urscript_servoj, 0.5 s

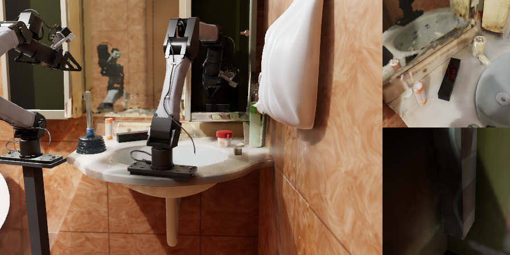R joints -11 113 113 -69 -14 63, 452 -272 197, 37 19 -91, -87 -27 -41, 42. L joints 8 27 56 -60 35 20, 166 157 303, 77 -48 -43, -53 -85 -1, 59. Camera -885 -560 331, 95 26 -20, 26 -96 0
servoj([-0.1889, 1.9729, 1.9677, -1.2106, -0.2504, 1.1021]) # right
rq_move(138) # right
servoj([0.1309, 0.4738, 0.9842, -1.0484, 0.6195, 0.3528]) # left
rq_move(91) # left

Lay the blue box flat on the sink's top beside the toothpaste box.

servoj([-0.1835, 1.9659, 1.8303, -1.0662, -0.2426, 1.1044]) # right
rq_move(139) # right
rq_move(89) # left
